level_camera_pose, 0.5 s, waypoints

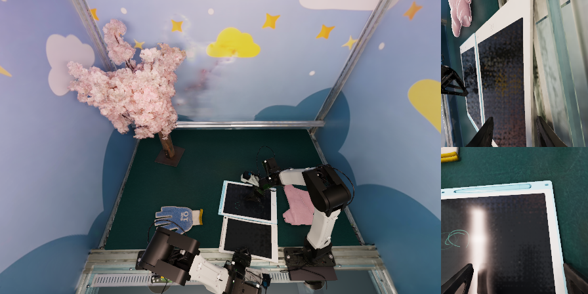R 145 879 431, -72 69 0, 14 14 98, 95. L 113 873 139, 43 62 65, -16 76 -63, 48. Camera 900, 1 77 63, 100 -1 0
R536720358428569500514514598095 L528718285543562565484576437048

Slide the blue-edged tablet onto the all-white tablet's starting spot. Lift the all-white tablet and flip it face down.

R537721354429571499516517597095 L528713291543540581492591459023
